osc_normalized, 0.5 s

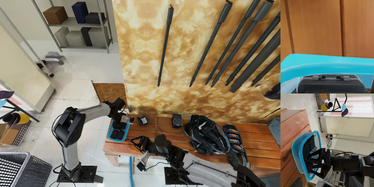R 135 -27 151, 31 89 -34, 12 32 94, 62. L 303 72 21, -4 -27 -96, -99 15 0, 67. Camera -77 -63 846, 64 1 -77, 1 -100 0

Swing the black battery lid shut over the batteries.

[0.000, 0.000, 0.000, 0.000, 0.000, 0.000, -0.32, 0.003, -0.008, 0.263, -0.005, -0.015, 0.025, -0.42]
